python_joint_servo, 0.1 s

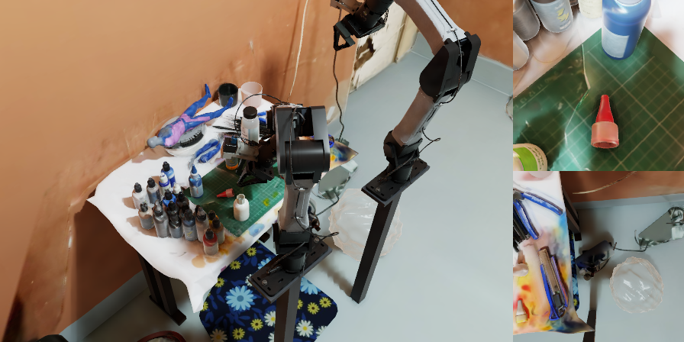R joints -13 77 97 -85 -6 -11, 269 -255 302, 44 0 -90, 0 -100 0, 92. L joints -38 85 47 -53 -41 -92, 243 159 79, 40 53 -75, 80 -60 0, 38. Camera -404 688 1018, 50 -45 -74, -67 -74 0
right.servo_j([-0.223, 1.340, 1.699, -1.484, -0.098, -0.200])
right.gripper.move(0.092)
left.servo_j([-0.667, 1.482, 0.817, -0.925, -0.723, -1.599])
left.gripper.move(0.038)

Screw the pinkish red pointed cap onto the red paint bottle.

left.servo_j([-0.670, 1.486, 0.813, -0.922, -0.725, -1.597])
left.gripper.move(0.039)
